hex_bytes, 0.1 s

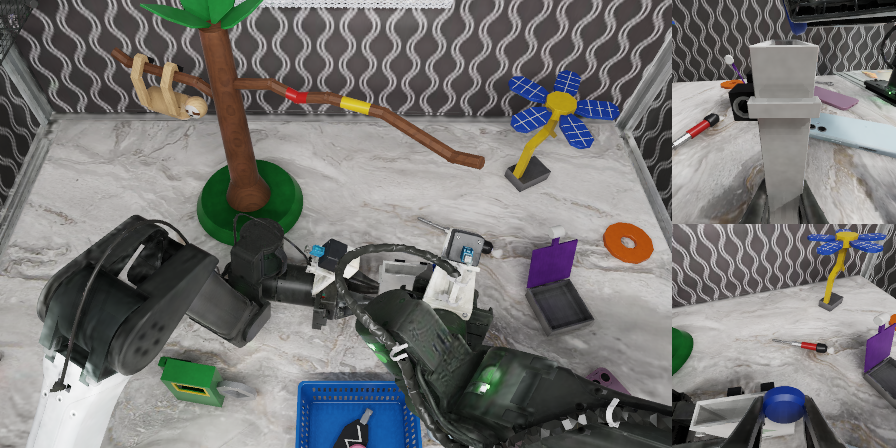R 134 551 305, 20 38 90, 97 6 -24, 29. L 67 656 329, 99 7 -12, -12 1 -99, 20. Camera 714, 1 82 57, 100 -1 0

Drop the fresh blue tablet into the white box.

7FF7C180683C8577D5FFF800800800800800800FFA
